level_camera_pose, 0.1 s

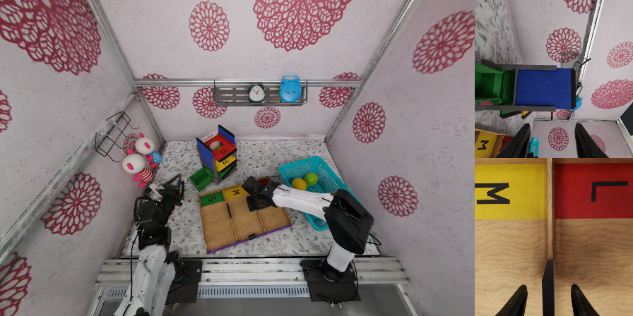R 86 760 333, -11 96 27, 96 2 29, 47. L -241 581 358, 22 2 97, 0 -100 2, 50. Camera 800, 0 77 64, 100 0 0
R522690333489596527596502529047 L440645339522502597500400502050

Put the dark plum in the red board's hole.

R522689333490596527596502529055 L445646347520500598500400500050
